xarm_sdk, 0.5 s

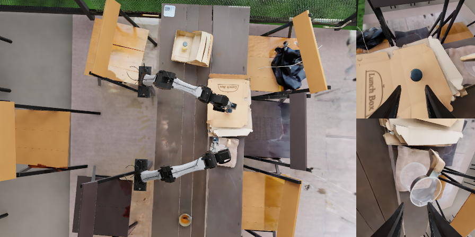R 485 -149 168, 30 1 -95, 95 1 30, 46. L 534 154 145, 65 -20 -73, -28 -96 1, 47. Camera 228 8 1987, 0 3 -100, 100 4 0
right.set_servo_cartesian([485.4, -148.8, 168.1, 162.4, -0.3, 90.8])
right.set_gripper_position(411)
left.set_servo_cartesian([534.5, 153.7, 144.7, 179.2, -42.7, -15.8])
left.set_gripper_position(425)

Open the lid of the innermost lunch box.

right.set_servo_cartesian([468.7, -149.1, 196.2, 163.1, 0.0, 90.9])
right.set_gripper_position(415)
left.set_servo_cartesian([498.1, 295.8, 208.9, 159.3, -33.7, 15.0])
left.set_gripper_position(415)
